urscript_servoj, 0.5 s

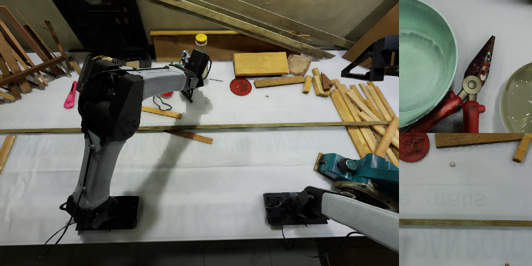R joints -13 76 96 -81 -6 -13, 281 -356 322, 48 -1 -88, 1 -100 1, 95. L joints -33 143 106 -16 -25 -37, 543 42 17, 69 6 -72, 17 -98 8, 28. Camera 63 10 539, 36 -1 -93, -2 -100 0
servoj([-0.2290, 1.3345, 1.6670, -1.4180, -0.1015, -0.2191]) # right
rq_move(0) # right
servoj([-0.5792, 2.5011, 1.8541, -0.2767, -0.4389, -0.6410]) # left
rq_move(181) # left

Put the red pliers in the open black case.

servoj([-0.5785, 2.5037, 1.8541, -0.2666, -0.4252, -0.6410]) # left
rq_move(182) # left
